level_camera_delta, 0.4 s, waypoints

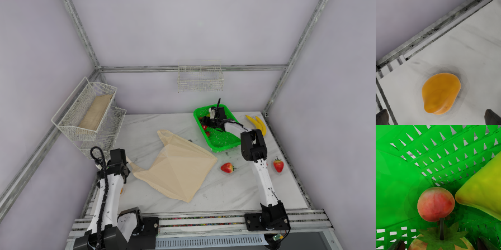R 122 823 753, -53 62 58, 82 54 17, 69. L -370 738 291, -56 81 16, 50 18 85, 91. Camera 860, 0 75 66, 100 0 0

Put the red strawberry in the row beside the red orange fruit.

R500501500500500500484 L500500500500500500501
